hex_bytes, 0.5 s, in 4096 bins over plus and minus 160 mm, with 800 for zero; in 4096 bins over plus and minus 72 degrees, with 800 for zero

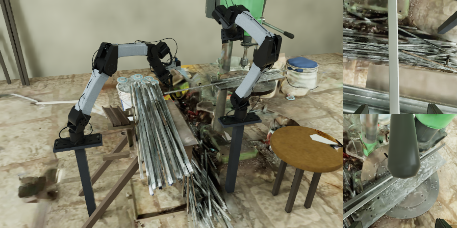R 333 393 1451, 38 60 71, 93 -27 -27, 66. L -12 616 1387, 45 87 18, 38 -1 -92, 57. Camera 686, 0 50 86, 100 0 0

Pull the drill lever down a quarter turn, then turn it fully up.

7FF8018087FB7FD7FE45780B7FF7F380680180260B
